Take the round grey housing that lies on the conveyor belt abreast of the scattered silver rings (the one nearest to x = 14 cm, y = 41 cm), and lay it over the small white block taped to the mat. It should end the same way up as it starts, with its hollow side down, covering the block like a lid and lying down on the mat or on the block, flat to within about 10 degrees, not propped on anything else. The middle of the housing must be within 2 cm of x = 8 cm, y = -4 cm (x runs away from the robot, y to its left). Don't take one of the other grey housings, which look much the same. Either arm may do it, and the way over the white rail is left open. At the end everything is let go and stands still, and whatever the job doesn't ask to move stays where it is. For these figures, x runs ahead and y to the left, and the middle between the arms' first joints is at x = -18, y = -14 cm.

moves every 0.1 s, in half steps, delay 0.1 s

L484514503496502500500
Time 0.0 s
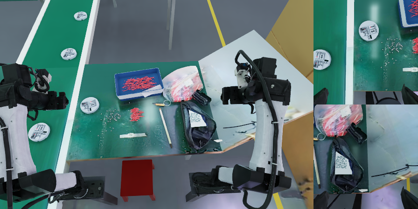C558 R578650356500587550600498502092 L399652351499587549600498506092

L468530504494502502500
L449548508490504501494
L441554512488508501494
L441554512488510501500
L441554512488514501495
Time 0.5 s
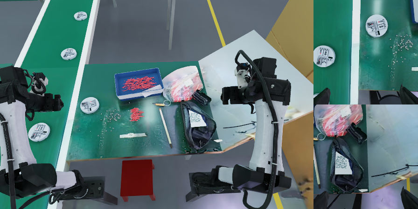C558 R578650356500587550600498502092 L389661352498591541600499508087

L441554512490514501495
L441554512490514501500
L441556512488514501495
L439556512488514501495
L439556512490512501500
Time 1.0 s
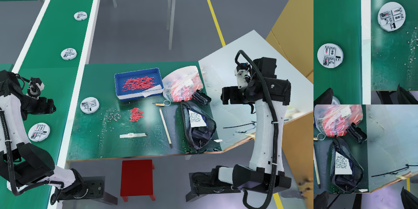C558 R578650356500587550600498502092 L376673354499595532600500504078

L437556510490512501500
L437558508488512501500
L437558508488510501500
L435558509488510503492
L431554511490510505492
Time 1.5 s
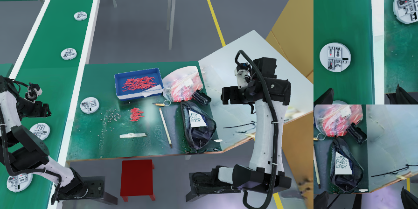C558 R578650356500587550600498502092 L364687355502598522600498499073

L429550511489510507500
L425546515491508509500
L425546515491508509500
L425546515491508509500
L429552513491508509500
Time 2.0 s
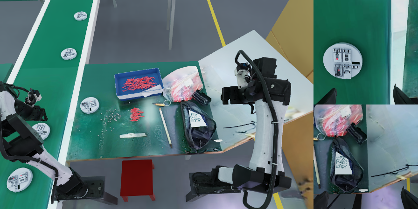C558 R578650356500587550600498502092 L352702357503599511600498495070

L431554513491508509500
L435550509491508509500
L447532508493506508500
L457524507497506508500
L463522509499504508500
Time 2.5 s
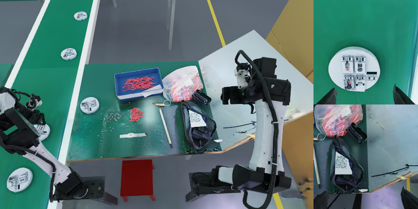C558 R578650356500587550600498502092 L345713357502600504600499492070

L465524510500504506500
L470526506
L472520506
L474512506502502506500
L476512504
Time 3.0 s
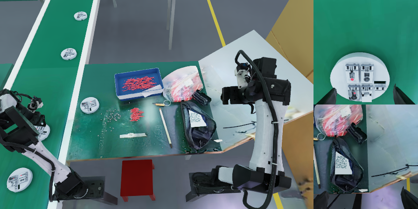C558 R578650356500587550600498502092 L342718358501600504600500491070

L478516502
L480518501498500504500
L482518499
L482514499
L484508499
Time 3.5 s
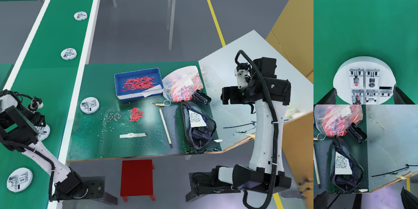C558 R578650356500587550600498502092 L341720359499600503600501490070

L486506499
L486504499
L486504499
L486504499
L488502499
L492498501
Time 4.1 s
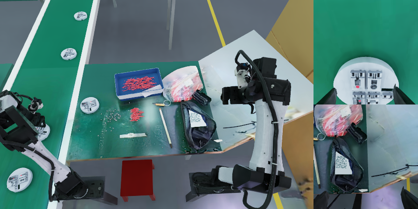C558 R578650356500587550600498502092 L340722358499600502600501491070

L494496504
L496494506
L496494506
L496496504
hold
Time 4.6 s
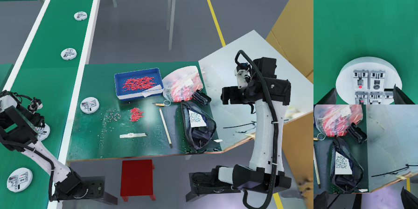C558 R578650356500587550600498502092 L339721359498600503600502490070

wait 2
L502506498498502498500
L502512498
L502512498496500496500
L504514496
L504516496496500496500
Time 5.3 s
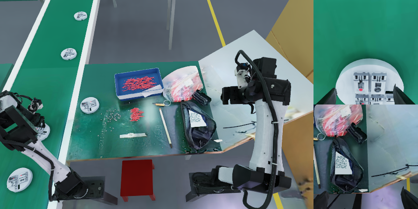C558 R578650356500587550600498502092 L339723359499600502599501490070

L506514494
L509516493496500496500
L509516493496500496500
L509516493496500496500
L509520493494500494500
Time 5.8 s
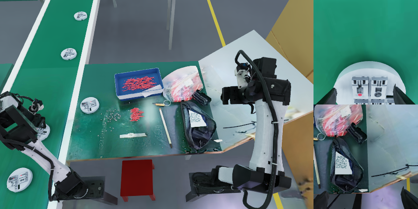C558 R578650356500587550600498502092 L339725358500600501599500490070

L509522491494500494500
L509520493494500494500
L511524491494500494500
L500500500500500500500
hold
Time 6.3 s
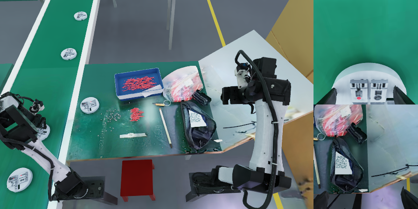C558 R578650356500587550600498502092 L339726358501600500599499490070

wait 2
L500502500500500500460
L500502500500500500460
L500502500500500500460
L504504494498500498460
L504504496498500498460
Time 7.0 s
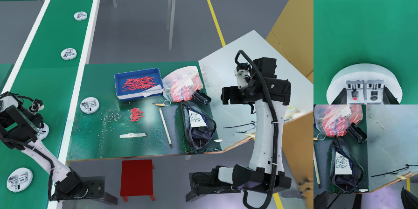C558 R578650356500587550600498502092 L339725359501600501599499490043

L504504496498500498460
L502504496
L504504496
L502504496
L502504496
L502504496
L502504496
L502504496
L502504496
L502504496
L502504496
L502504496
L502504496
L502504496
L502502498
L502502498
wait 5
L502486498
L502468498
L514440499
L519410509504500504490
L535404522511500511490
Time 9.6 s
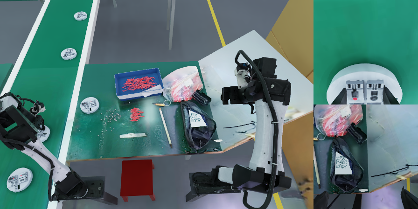C558 R578650356500587550600498502092 L343725354508599493599491490043

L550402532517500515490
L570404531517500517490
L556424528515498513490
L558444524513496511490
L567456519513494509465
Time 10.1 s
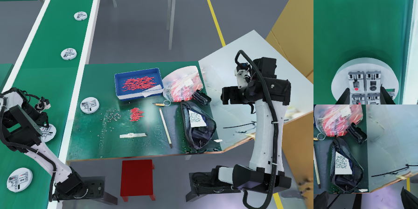C558 R578650356500587550600498502092 L354716354505600494599494488000

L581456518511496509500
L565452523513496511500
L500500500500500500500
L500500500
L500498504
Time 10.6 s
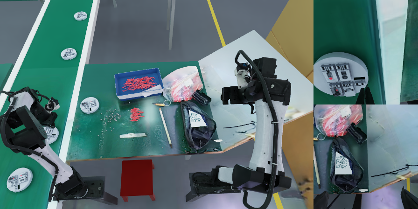C558 R578650356500587550600498502092 L364718352507599490599492489000

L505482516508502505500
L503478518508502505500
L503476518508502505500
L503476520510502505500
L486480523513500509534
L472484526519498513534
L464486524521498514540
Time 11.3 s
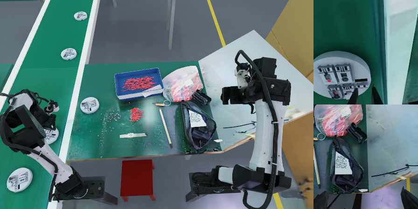C558 R578650356500587550600498502092 L362720354504600494599495489040

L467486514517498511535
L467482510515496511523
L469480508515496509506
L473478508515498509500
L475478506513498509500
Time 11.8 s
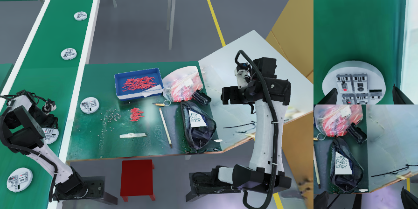C558 R578650356500587550600498502092 L357721356501600500599499490068

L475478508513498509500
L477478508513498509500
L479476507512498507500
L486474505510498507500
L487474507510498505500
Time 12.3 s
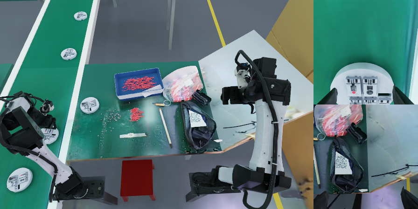C558 R578650356500587550600498502092 L355722356498600503600502491068

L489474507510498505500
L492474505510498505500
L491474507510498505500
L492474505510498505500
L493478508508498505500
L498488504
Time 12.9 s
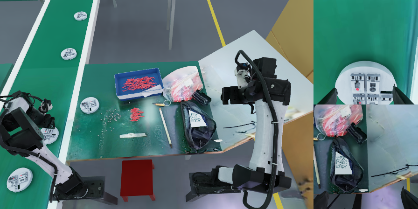C558 R578650356500587550600498502092 L353719357496600506600505491068

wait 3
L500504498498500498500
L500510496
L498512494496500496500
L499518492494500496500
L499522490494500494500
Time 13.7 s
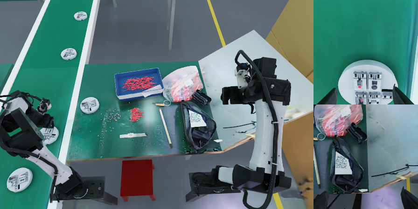C558 R578650356500587550600498502092 L353719356496600507600505492068

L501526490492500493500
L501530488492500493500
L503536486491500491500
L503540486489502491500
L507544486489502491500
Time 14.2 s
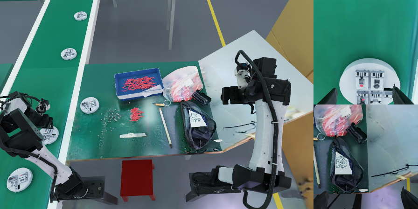C558 R578650356500587550600498502092 L352720355496600506600504493068

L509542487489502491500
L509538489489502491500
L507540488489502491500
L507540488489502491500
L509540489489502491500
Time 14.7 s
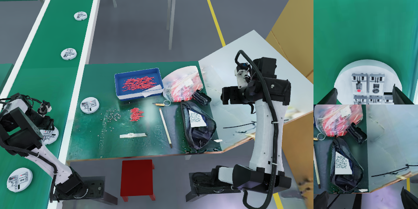C558 R578650356500587550600498502092 L353723354499600503600502493068

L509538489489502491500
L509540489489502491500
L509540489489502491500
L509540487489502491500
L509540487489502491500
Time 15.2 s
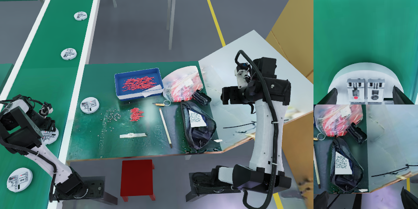C558 R578650356500587550600498502092 L353726354500600501600500493068

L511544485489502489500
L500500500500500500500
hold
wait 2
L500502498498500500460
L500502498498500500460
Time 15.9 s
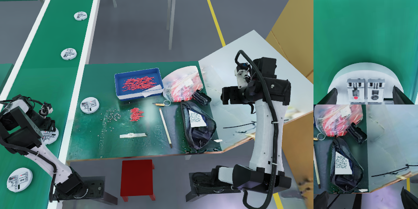C558 R578650356500587550600498502092 L353726354501600501600499493047

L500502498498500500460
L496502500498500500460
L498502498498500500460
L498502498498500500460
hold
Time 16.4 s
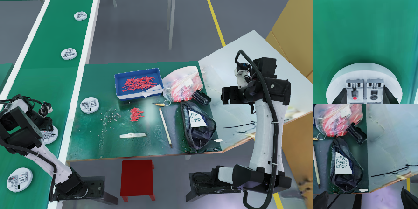C558 R578650356500587550600498502092 L353725354501600502600499493043

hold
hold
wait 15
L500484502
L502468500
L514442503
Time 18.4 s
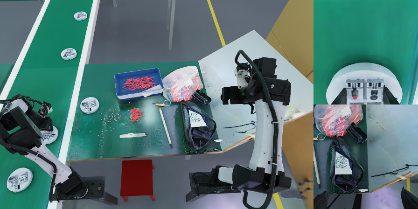C558 R578650356500587550600498502092 L354724354502600501600498493043

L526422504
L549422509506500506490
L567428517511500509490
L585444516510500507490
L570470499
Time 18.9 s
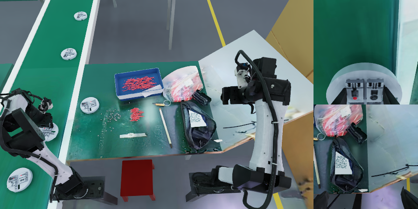C558 R578650356500587550600498502092 L362712355500600502600500491043

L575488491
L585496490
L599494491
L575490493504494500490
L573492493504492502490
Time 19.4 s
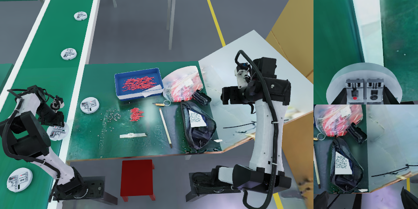C558 R578650356500587550600498502092 L377711354501600499600499490043

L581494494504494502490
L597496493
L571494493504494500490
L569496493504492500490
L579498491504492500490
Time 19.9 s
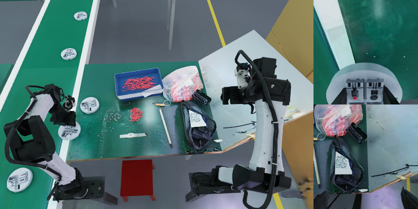C558 R578650356500587550600498502092 L390711354501600500600499491043

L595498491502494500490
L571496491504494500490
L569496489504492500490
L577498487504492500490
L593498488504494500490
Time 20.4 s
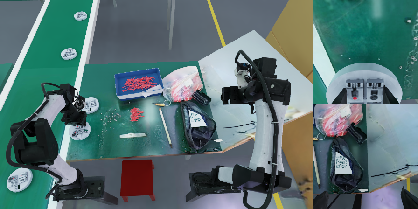C558 R578650356500587550600498502092 L406711354500600500600500490043

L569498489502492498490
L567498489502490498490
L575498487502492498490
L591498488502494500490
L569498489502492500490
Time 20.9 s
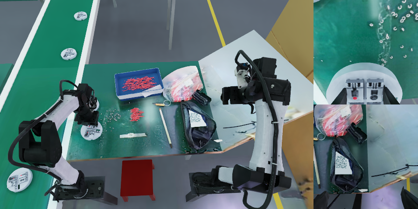C558 R578650356500587550600498502092 L421711353500600500599500489043

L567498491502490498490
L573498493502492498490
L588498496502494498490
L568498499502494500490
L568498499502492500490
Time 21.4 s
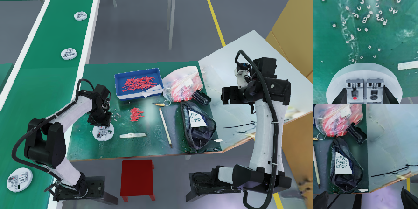C558 R578650356500587550600498502092 L436711353500600500599500490043

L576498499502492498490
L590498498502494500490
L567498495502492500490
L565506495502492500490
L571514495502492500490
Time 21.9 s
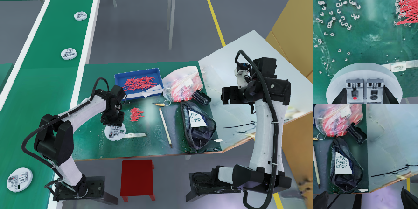C558 R578650356500587550600498502092 L449711353500600501600500491043

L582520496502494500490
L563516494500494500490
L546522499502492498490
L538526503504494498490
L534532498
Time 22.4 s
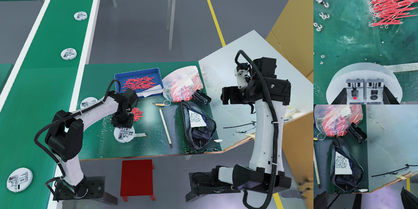C558 R578650356500587550600498502092 L460716352499600500600501492043

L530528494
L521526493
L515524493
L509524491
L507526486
